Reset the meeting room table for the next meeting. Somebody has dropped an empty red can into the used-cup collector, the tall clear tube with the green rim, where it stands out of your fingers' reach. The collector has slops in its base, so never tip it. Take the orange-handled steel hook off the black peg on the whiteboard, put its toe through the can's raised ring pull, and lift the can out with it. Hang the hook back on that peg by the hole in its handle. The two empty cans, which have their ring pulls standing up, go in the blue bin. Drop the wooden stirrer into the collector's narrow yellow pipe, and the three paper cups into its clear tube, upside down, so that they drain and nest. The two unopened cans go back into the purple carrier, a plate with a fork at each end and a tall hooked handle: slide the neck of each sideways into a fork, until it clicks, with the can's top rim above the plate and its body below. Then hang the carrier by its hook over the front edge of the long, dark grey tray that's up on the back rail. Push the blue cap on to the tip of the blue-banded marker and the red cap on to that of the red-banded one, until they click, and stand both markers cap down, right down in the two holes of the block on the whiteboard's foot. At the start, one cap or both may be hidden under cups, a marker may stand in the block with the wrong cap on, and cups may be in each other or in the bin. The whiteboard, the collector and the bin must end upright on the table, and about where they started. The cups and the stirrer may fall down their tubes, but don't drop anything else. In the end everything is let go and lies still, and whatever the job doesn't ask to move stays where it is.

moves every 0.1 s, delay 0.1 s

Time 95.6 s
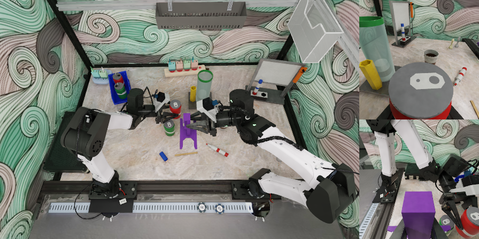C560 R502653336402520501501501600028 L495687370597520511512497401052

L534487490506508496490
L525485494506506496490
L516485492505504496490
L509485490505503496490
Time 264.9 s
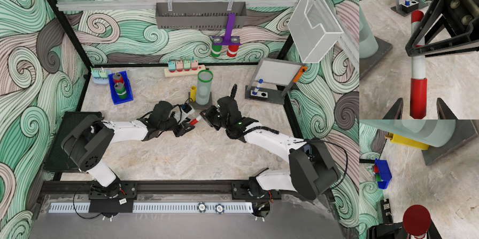C560 R521692367446560559559577475017 L506698359581552528541485410042

R499497501 L474472495504499498500
R515500504502501496490 L485484496503500499500
R530502507503502492490 L493497496
R528501505502502492490 L496503496
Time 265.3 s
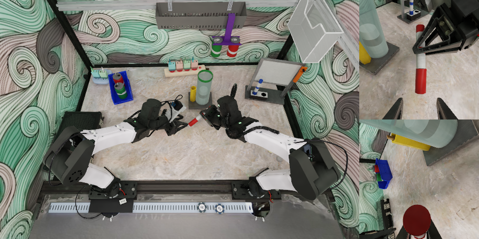C560 R523692368448561560561576476017 L500690358582548531542487410042

R533498506503503492490 L497501498
R535496506504503492490 L498499499
R537496507504504492490 L498498499
R541495509504505492490 L498498500
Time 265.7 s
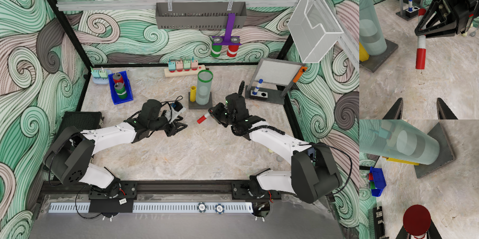C560 R534691372457562566565572475017 L500691358582549530541487410042

R540496508504504491490 L498497500
R538496508504504491490 L499497501
R539494509505504491490 L500498500
R539492510505504491490 L500499500
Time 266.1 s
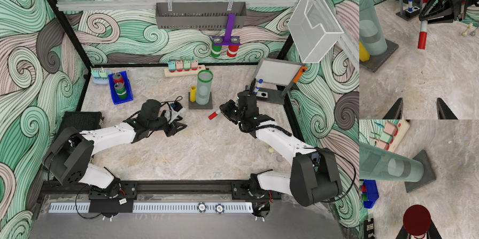C560 R547691375467563570569567473017 L499691358582549530541488410042

R539491510505505492490
R539490511506505492490
R539491511506505491490
R538491511506505492490
